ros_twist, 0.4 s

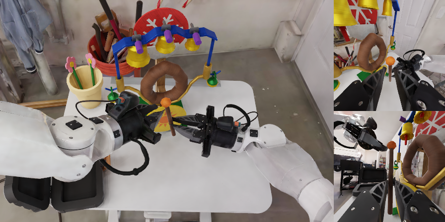R 446 -58 160, 14 98 17, 99 -15 8, 11. L 419 -14 247, 64 -61 -47, -64 -76 12, 24. Camera 7 -15 868, 56 -3 -83, -1 -100 3

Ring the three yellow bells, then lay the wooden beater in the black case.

right_twist: {linear: {x: 0.000, y: 0.000, z: 0.000}, angular: {x: 0.00, y: 0.00, z: 0.00}}
right_gripper: {position: 0.000}
left_twist: {linear: {x: 0.001, y: 0.000, z: 0.002}, angular: {x: 0.00, y: 0.00, z: 0.00}}
left_gripper: {position: 0.026}
